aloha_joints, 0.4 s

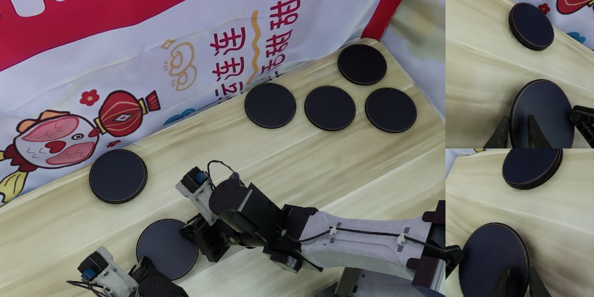R joints 34 75 19 13 -11 25, 238 -26 48, 48 56 -67, 37 -82 -43, 22. L joints -52 61 14 -1 -27 -62, 216 75 54, 72 -20 -66, 15 -89 44, 22. Camera 54 5 817, 35 -19 -92, -47 -88 0
[-0.913, 1.057, 0.249, -0.022, -0.464, -1.075, 0.23, 0.596, 1.306, 0.329, 0.221, -0.198, 0.435, 0.24]

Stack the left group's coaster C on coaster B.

[-0.882, 1.073, 0.285, 0.030, -0.358, -1.005, 0.23, 0.598, 1.324, 0.356, 0.233, -0.253, 0.444, 0.23]
